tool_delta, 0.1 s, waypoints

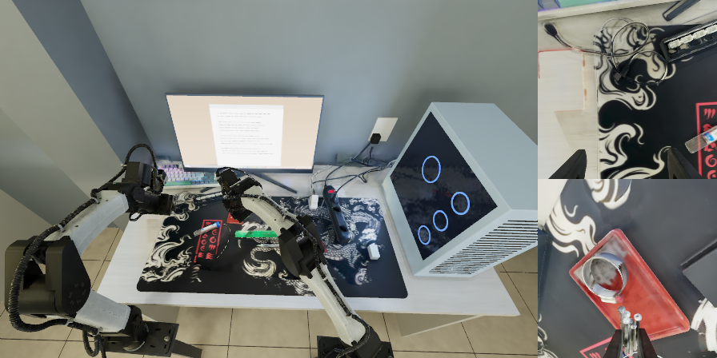R -120 797 486, -20 95 24, 66 32 -68, 11. L -362 711 458, 4 91 42, 100 -1 -7, 60. Camera 837, 1 77 64, 100 -1 0

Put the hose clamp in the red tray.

R498504510498499500489 L500500500500500500501
